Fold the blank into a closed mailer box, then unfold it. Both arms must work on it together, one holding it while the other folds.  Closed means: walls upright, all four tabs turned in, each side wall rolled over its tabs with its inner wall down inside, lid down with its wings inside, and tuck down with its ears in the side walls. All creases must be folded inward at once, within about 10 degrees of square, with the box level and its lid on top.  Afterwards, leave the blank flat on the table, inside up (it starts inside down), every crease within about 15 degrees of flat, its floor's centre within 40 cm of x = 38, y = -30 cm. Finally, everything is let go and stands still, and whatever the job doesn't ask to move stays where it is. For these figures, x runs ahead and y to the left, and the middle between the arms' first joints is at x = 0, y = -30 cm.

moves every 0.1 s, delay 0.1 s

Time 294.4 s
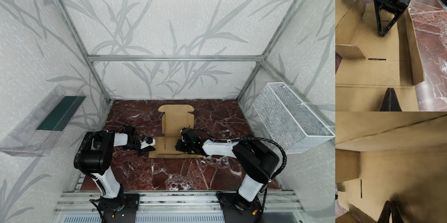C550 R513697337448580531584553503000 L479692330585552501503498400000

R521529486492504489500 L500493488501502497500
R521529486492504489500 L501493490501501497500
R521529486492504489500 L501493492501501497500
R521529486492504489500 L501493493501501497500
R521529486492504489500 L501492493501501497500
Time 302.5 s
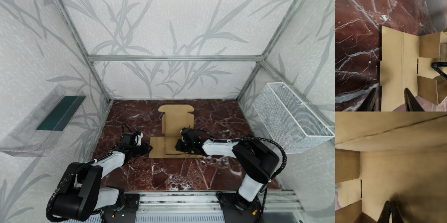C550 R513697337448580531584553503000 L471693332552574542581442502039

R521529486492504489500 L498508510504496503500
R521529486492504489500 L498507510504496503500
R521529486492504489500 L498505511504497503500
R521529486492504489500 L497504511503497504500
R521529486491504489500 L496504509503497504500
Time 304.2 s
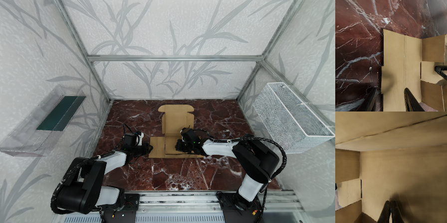C550 R513697337448580531584553503000 L471695334551573544582442501039

R521529486491504489500 L497504501499498502500
R521529486492504489500 L497504501499498502500
R521529486492504489500 L497504501499498502500
R521529486492504489500 L497504501499498502500
R521529486492504489500 L497504501
R521529486491504489500 L497504500
R521529486492504489500 L497504500
R521529486492504489500 L497504500
R521529486491504489500 L497503499
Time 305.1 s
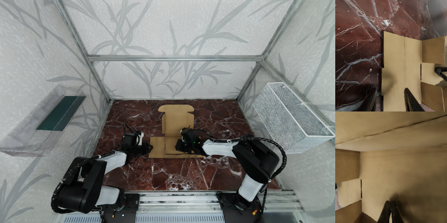C550 R513697337448580531584553503000 L471695334551573545582442501039

R521529486492504489500 L497503498
R521529486492504489500 L497504498
R521529486491504489500 L497504498
R521529486492504489500 L501502499500499504500
R521529486492504489500 L505501499501499507500
R521529486492504489500 L507501499500499507500
R521529486491504489500 L508501497499500505500
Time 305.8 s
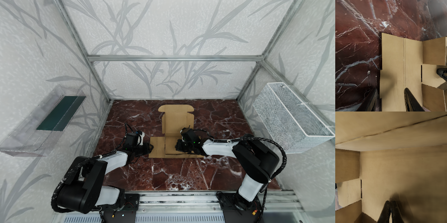C550 R513697337448580531584553503000 L472695335548574547584446500039

R521529486491504489500 L507501497498500502500
R521529486492504489500 L508502496497500501500
R521529486492504489500 L507500497497500501500
R521529486492504489500 L505498498498499502500
R521529486491504489500 L505491497498500500500
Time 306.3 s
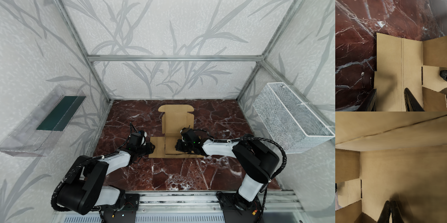C550 R513697337448580531584553503000 L474695335543577548587451501039

R521529486492504489500 L505485497498500497500
R521529486492504489500 L506477497499501493500
R521529486491504489500 L508469500501501490500
R521529486491504489500 L509472503503502487500
R521529486491504489500 L509479505503502485500
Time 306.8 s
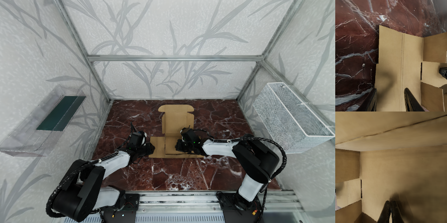C550 R513697337448580531584553503000 L474693333542579545587451504039

R521529486492504489500 L509487505503502484500
R521529486492504489500 L509491505504503484500
R521529486492504489500 L511495504504503486500
R521529486492504489500 L513495505505503488500
R521529486492504489500 L514493506506503489500
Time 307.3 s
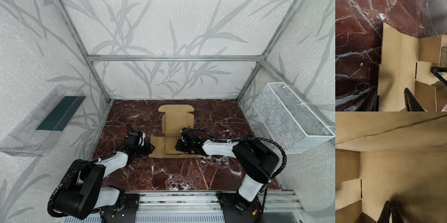C550 R513697337448580531584553503000 L474694333550575544581442507039

R521529486491504489500 L512490507507503490500
R521529486492504489500 L510488506506502492500
R521529486492504489500 L508488504505502494500
R521529486491504489500 L507490504504503496485
R521529486492504489500 L506492504505503498485
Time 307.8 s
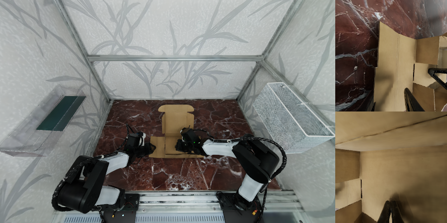C550 R513697337448580531584553503000 L476695333554571545578438506036

R521529486492504489500 L505493505504503500479
R521529486491504489500 L505494505505502501487
R521529486492504489500 L505494506505503502481
R521529486492504489500 L504494507505503503487
R521529486491504489500 L500496506504501503500
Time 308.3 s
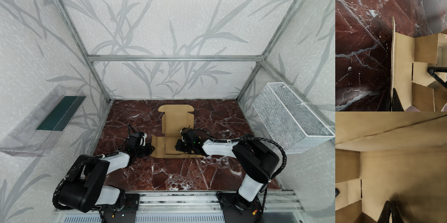C550 R513697337448580531584554503000 L478695333554571545579439503003

R521529485491504489500 L499497505
R521529485491504489500 L497497505
R521529485491504489500 L497497506
R521529485491504489500 L497497505
R521529485491504489500 L497497505
R521529485491504489500 L497497505
R521529485491504489500 L497497506
R521529485491504489500 L497497505
R521529485491504489500 L498497505
R521529485491504489500 L498497505
R521529485491504489500 L497497505
R521529485491504489500 L497497505
R521529485491504489500 L497497505
R521529485491504489500 L498497505
R521529485491504489500 L498497505
R521529485491504489500 L498497505
R514516490494502493500 L498497505501498505499
R508503494497501496500 L499497505501498509499
R501490498499500499500 L500497504501498513499
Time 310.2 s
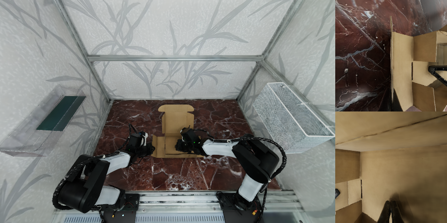C550 R513697337448580531584554503000 L478694333553572545580440501001

R500489498 L499497504501498510499
R515489499497500501500 L499498503501498511499
R531489500496501503500 L500498502501498513499
R535489500496501504500 L500498501501498513499
R524493502498501503500 L500498500501499515499
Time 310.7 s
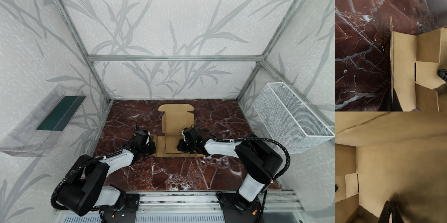C550 R519697337448581528585553502000 L479694334540580545589454501002

R507496500 L500499499500499517499
R498499499 L501499499500499519499
R498503499 L501499499500500520499
R503508497499501500500 L502500498500500520499
R507513494497502497500 L502500498500500520499
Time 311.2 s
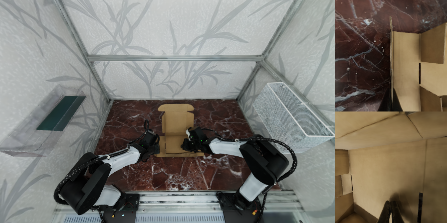C550 R523697337447580527584555502000 L480693334522586546597474501002

R511518491495503495500 L502500498499500520499
R515523488493503492500 L502500497499500520499
R514522488493503493500 L503497498499500520499
R514522488492503493500 L504495498500500521499
R514522487492503493500 L505492498500501521499
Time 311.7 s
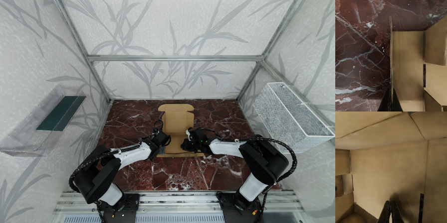C550 R523697338446579528583556503000 L482693334495589545600504502002

R514522487492503493500 L505490498500501521499
R514522488492503493500 L506487498500501521499
R514522488492503493500 L507487498500501521499
R514521487492503493500 L507487498500501521499
R514521487492503493500 L508487498500502520499
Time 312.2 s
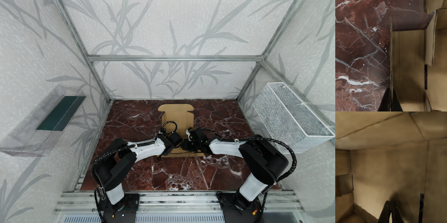C550 R523697338446579528583556503000 L484691334469584544594533502002

R514521488492503493500 L506490498501502506514
R514522487492503492500 L503492497501502492514
R514521487492503492500 L502494497500501481525
R514521488492503493500 L502494496499501475516
R514521488493503493500 L506496499499501471516
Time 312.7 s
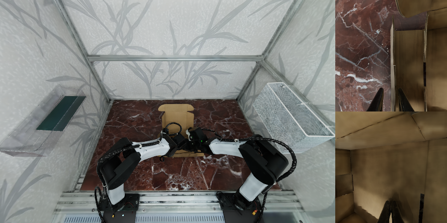C550 R523697338446579528583556503000 L484688334466582546593537502025

R514521488493503493500 L511498499499502470508
R514521487492503492500 L515499498499504469511
R514521487492503492500 L518497499499504468508
R514521488492503492500 L518496499499504467512
R514521488493503493500 L519494500500505466508
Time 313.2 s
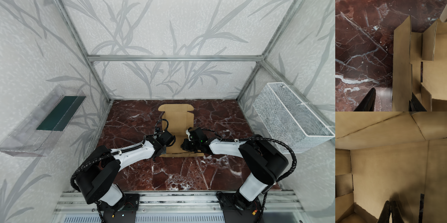C550 R523697338446579528583556503000 L482688333491588546600507505045

R514520488493503493500 L520496500501505466512
R514521488493503493500 L521497500501506465509
R514521487492503492500 L523496501502506465513
R514521487492503492500 L523495502503506465509
R514521488492503492500 L525492503504506468507
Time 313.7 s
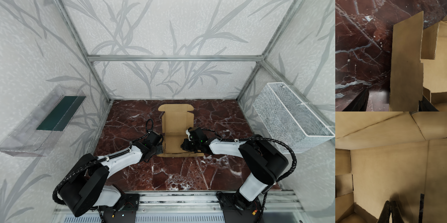C550 R523697338446579528583556503000 L482691332520587545596474507065

R514521488493503493500 L525490504505506471500
R514521488493503493500 L525488505505506473505
R514521488493503493500 L523489505505505474500
R514521487492503492500 L526488503505505477500
R514521487492503492500 L530489502504505479500
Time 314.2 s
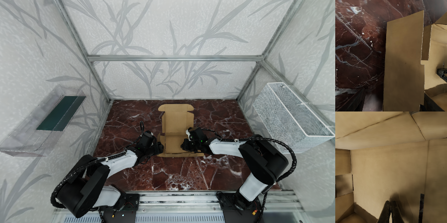C550 R523697338446579528583556503000 L485693333541578547587451507073

R514521487492503492500 L531483501503505484500
R514521488493503493500 L528479500502505487500
R514521488493503493500 L523481498502505490500
R514521488493503493500 L523480501503504491495
R514521487492503492500 L524480502503504492495
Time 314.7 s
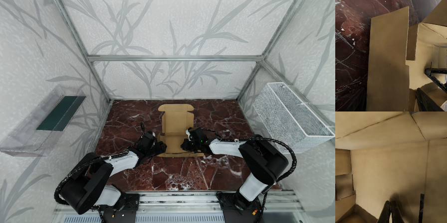C550 R523697338446579528583556503000 L490692333548574547582442507072

R514521487492503492500 L525479503503504493500
R514521487492503492500 L522480504503504493500
R514521488493503493500 L521484503503504494489
R514521488493503493500 L521487502502504495489
R514521488493503493500 L521490501502504496494
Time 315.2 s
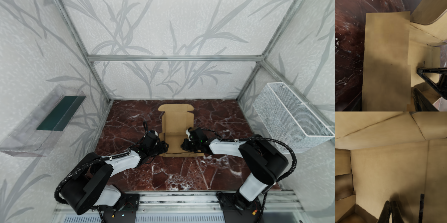C550 R523697338446579528583556503000 L495690333550573547581441505061

R514521487492503492500 L520490502502504496500
R514521487492503492500 L516490501502503495500
R514521487492503492500 L513490502502503495500
R514521488493503493500 L512489502502503495500
R514521488493503493500 L512489502502503495500
